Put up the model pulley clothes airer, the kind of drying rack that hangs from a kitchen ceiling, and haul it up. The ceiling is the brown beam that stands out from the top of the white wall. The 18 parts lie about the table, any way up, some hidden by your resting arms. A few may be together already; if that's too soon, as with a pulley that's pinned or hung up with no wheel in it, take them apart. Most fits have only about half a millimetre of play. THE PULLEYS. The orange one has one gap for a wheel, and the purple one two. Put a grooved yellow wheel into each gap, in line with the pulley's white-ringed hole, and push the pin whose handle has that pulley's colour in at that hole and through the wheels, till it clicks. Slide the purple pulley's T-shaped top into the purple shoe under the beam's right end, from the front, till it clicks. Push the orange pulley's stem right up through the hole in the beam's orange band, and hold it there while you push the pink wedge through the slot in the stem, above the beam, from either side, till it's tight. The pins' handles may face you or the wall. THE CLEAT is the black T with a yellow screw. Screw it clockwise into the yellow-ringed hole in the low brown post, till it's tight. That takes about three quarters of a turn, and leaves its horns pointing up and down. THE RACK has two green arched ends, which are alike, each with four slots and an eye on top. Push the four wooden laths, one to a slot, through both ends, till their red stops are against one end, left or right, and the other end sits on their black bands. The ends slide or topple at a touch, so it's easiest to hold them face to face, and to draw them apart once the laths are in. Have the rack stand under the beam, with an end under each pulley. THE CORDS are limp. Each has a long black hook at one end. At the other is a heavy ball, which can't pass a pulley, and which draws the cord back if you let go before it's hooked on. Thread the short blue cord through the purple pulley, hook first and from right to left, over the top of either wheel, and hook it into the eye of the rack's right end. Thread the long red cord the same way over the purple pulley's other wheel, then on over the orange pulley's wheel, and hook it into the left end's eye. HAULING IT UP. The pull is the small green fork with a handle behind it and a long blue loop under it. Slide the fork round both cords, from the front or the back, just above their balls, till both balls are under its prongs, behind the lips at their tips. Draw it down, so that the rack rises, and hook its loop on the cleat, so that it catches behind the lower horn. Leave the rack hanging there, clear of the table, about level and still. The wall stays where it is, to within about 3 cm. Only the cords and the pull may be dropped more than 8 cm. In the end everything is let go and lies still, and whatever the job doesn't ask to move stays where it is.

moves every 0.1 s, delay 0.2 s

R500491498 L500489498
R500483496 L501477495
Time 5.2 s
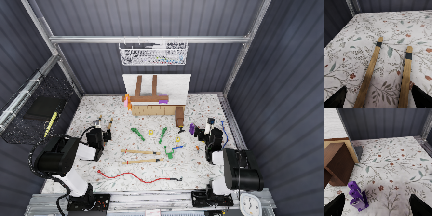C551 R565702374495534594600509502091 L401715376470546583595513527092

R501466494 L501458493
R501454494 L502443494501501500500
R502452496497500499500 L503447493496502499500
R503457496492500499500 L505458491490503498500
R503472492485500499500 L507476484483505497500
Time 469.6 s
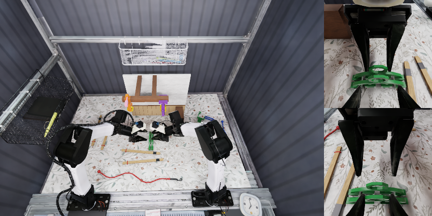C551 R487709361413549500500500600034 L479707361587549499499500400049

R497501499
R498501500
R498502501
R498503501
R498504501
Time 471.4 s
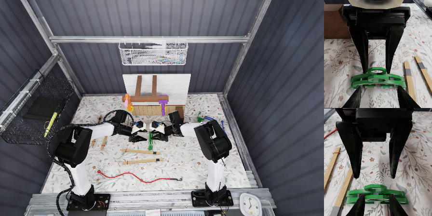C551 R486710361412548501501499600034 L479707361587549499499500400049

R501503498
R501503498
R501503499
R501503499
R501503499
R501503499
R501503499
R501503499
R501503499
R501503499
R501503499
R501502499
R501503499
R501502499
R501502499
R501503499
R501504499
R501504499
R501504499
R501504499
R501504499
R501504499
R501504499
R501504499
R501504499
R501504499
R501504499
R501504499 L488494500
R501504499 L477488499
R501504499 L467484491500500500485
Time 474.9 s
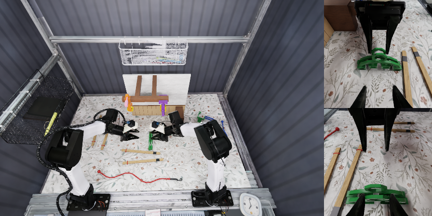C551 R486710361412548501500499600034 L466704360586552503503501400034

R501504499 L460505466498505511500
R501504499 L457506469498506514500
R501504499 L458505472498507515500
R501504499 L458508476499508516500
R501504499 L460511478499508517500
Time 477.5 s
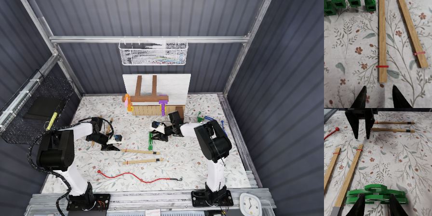C551 R486710361412548501500499600034 L439719347564577496491502400034

R501504499 L500500497
R501504499
R501504499
R501504499
R501504499
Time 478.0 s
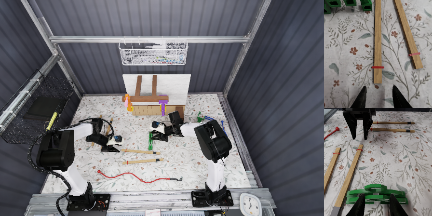C551 R486710361412548501500499600034 L439719346564577494491500400034

R501504499
R501504499 L502503501
R501504499 L505506502
R501504499 L508510502
R501504499 L508512502
R501504499 L507510504501500499500
R501504499 L506508505
R501504499 L506507506
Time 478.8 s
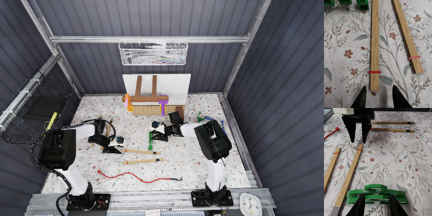C551 R486710361412548501500499600034 L441721345563577492490497401034

R501504499 L507507504
R501504499 L507506504
R501504499 L506506504
R501504499 L504504505
R501504499 L502502505
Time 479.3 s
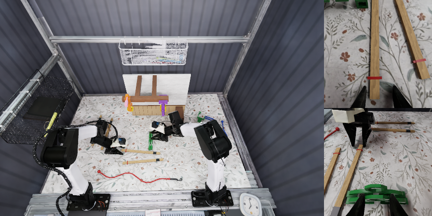C551 R486710361412548501500499600034 L443724344563577491490497401034

R501504499 L502502504
R501504499 L502502504
R501504499 L502502504
R501504499 L502502504
R501504499 L501502504
R501504499 L501502502
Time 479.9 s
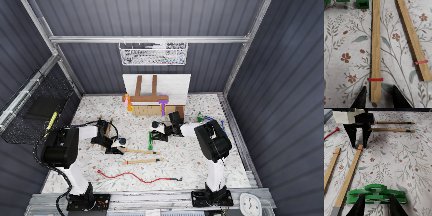C551 R486710361412548501500499600034 L444724345564577492490498400034

R501504499 L500502501
R501504499
R501504499
R501504499
R501504499
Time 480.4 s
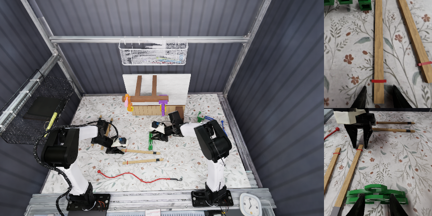C551 R486710361412548501500499600034 L444725346565576493490499400034

R501504499 L499501500500500501466
R501504499 L499501499500500501466
R501504499 L499502498499500501487
R501504499 L499502497498500501487
R501504499 L499501497499500501487
R501504499 L498487496
R501504499 L496472496
R501504499 L485452490499499501490
R501504499 L474433486501498501490
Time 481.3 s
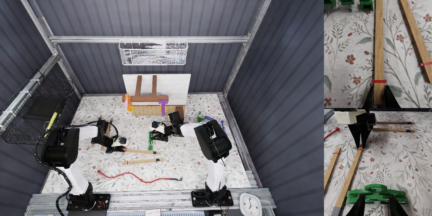C551 R486710361412548501500499600034 L444724345564576493490499400014

R501504499 L463423483503497499490
R501504499 L456425478503497499490
R501504499 L458452497501498498490
R501504499 L463475519500500497490
R501504499 L476502542500501497490
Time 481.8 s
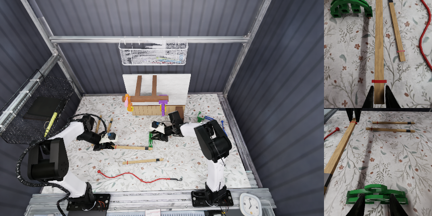C551 R486710361412548501500499600034 L431705343562578498497499400014

R501504499 L485519554501501497490
R501504499 L492525559503500497490
R501504499 L493524567506499498490
R501504499 L499522560508499498490
R501504499 L506521550507499498490
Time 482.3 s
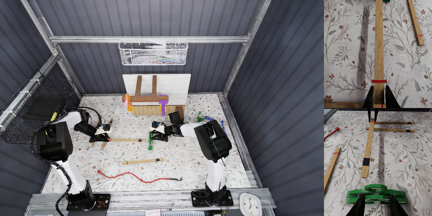C551 R486710361412548501500499600034 L421714362563577494499493400014

R501504499 L512515530506499497490
R501504499 L515509521505498497490
R501504499 L511499515506498497490
R501504499 L507495512505498498490
R501504499 L503493509504498498490
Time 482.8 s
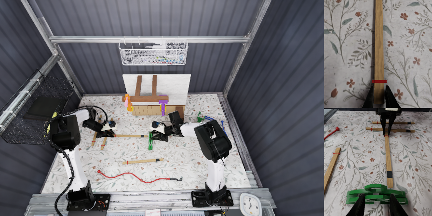C551 R486710361412548501500499600034 L424724372563577496498496400014

R501504499 L502493507503499498490
R501504499 L502493507504499498490
R501504499 L502493507504499498490
R501504499 L502494507504499498490
R501504499 L502494505503500498490
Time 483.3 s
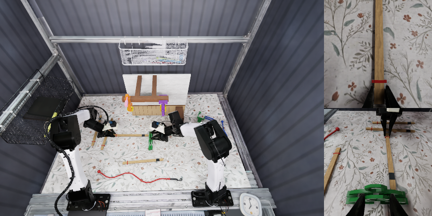C551 R486710361412548501500499600034 L424724372563577497500496400014

R501504499 L502494503
R501504499 L502494501
R501504499 L501494501
R501504499 L501494500
R501504499 L501494500
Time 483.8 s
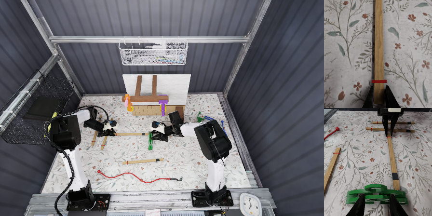C551 R486710361412548501500499600034 L425724374564577499500499400014

R501503499 L501495500
R501504499 L501495500
R501504499 L500496500
R501504499 L500496501
R501503499 L500497501
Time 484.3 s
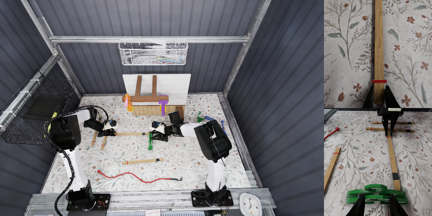C551 R486710361412548501500499600034 L425724374565576499500498400014

R501503499 L499497501
R501504499
R501503499
R501504499
R501504499
